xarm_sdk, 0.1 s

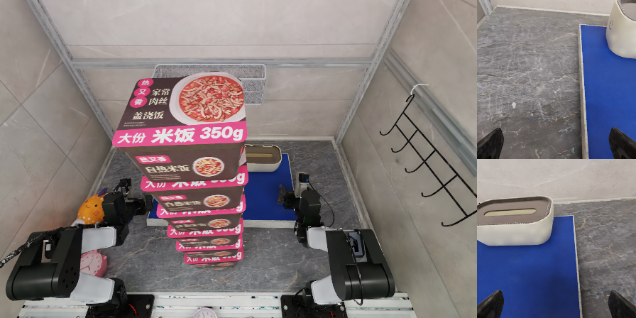R 387 -278 107, 94 8 -34, 5 -99 -11, 94. L 368 332 72, 87 6 -49, 9 -100 4, 94. Camera -110 -73 875, 64 1 -77, 1 -100 0
right.set_servo_cartesian([386.5, -278.2, 106.6, -161.8, -68.9, -14.3])
right.set_gripper_position(850)
left.set_servo_cartesian([368.1, 332.1, 71.8, 175.8, -60.3, 8.8])
left.set_gripper_position(850)

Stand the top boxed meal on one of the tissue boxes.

right.set_servo_cartesian([402.2, -248.7, 175.8, -128.9, -69.0, -37.2])
left.set_servo_cartesian([390.4, 305.2, 140.1, 157.9, -65.4, 16.2])
